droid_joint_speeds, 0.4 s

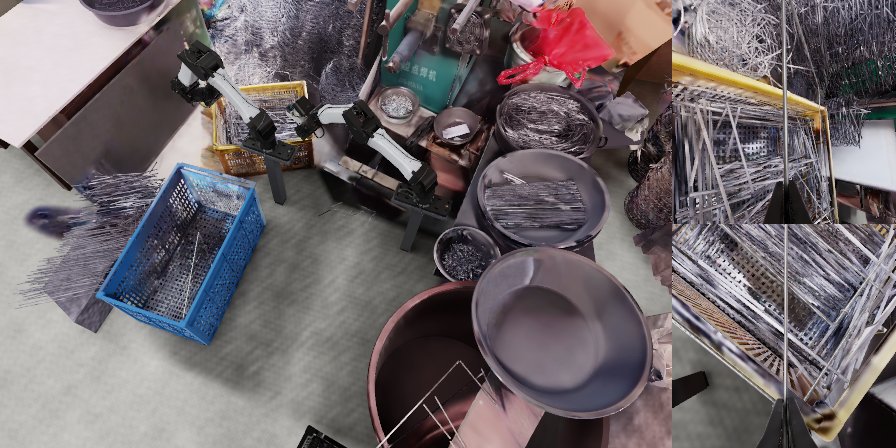R joints 70 168 131 -24 1 -1, 214 280 267, 17 45 -87, 94 -34 1, 5. L joints 76 143 84 -34 58 30, 236 661 346, 81 -23 -54, 33 -57 75, 5. Camera -847 -319 1762, 42 17 -89, 38 -92 0

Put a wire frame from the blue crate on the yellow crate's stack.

[0.01, 0.30, 0.36, -0.07, 0.00, -0.01, 1.00, 0.03, 0.32, 0.19, 0.11, 0.00, 0.06, 1.00]
